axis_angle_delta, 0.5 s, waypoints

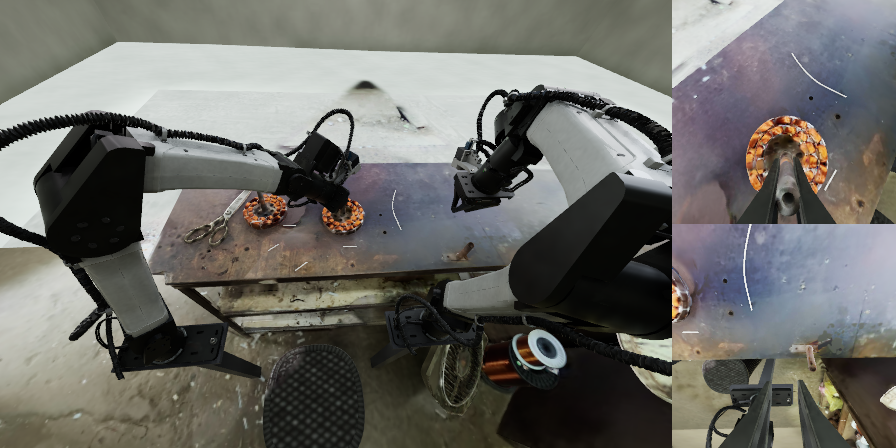R 215 -369 176, 16 0 -99, 0 -100 0, 27. L 320 -103 105, 40 -56 -73, -79 -62 4, 14. Camera -110 -32 549, 61 -8 -79, -8 -100 4

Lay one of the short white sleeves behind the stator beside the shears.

right gripper: 2.6
left position: 1.0 -1.4 0.4; rotation: -0.76 -0.64 0.00 4.8; gripper: 5.0
